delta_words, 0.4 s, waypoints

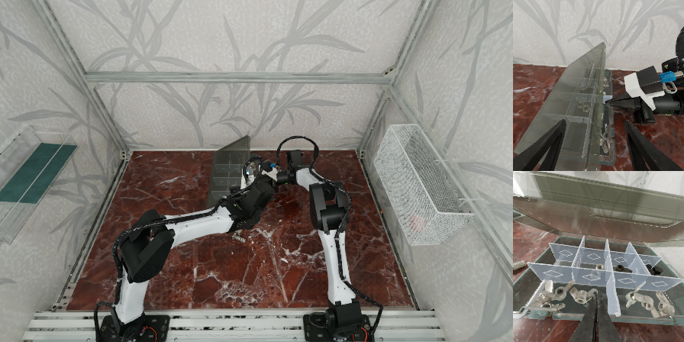R -5 826 627, -97 26 2, -2 -14 99, 0. L -34 735 542, -8 39 92, 100 0 8, 75. Camera 888, 0 77 64, 100 0 0

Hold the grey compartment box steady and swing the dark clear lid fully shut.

R down 29 near 7 tipnear 4 cw 1 tipright 3 L right 9 down 11 near 5 tipnear 2 tipleft 2 open 1
